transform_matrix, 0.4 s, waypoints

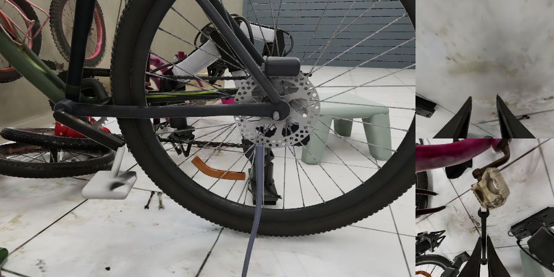R 169 -242 237, 30 9 -95, -67 -69 -28, 7. L 254 160 62, -10 0 -99, 62 -78 -7, 39. Camera 118 1237 470, 4 -95 -32, -100 -5 0
right matrix: 0.683 -0.668 0.296 0.169 -0.717 -0.691 0.094 -0.242 0.142 -0.276 -0.951 0.237; gripper: 0.007
left matrix: 0.774 0.624 -0.104 0.254 0.628 -0.778 0.001 0.160 -0.080 -0.066 -0.995 0.062; gripper: 0.039

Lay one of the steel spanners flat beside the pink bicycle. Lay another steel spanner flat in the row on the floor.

right matrix: 0.879 -0.476 0.035 0.195 -0.476 -0.879 0.000 -0.097 0.030 -0.017 -0.999 0.191; gripper: 0.000
left matrix: 0.613 0.788 -0.058 0.269 0.789 -0.615 -0.015 0.224 -0.048 -0.037 -0.998 0.084; gripper: 0.034
